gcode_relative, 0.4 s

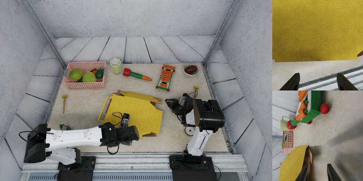R 372 -234 34, 73 53 -42, -16 -47 -87, 30. L 124 35 121, 40 -16 -90, -26 -96 6, 62. Camera -140 -36 950, 55 1 -83, 0 -100 -2

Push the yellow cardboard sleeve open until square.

T1 G91 G1 X-0.5 Y0.1 Z0.4 A-0.3 B0.0 C0.1 S29.9
T2 G91 G1 X-14.0 Y-14.8 Z-12.2 A1.4 B-0.1 C-1.5 S60.4
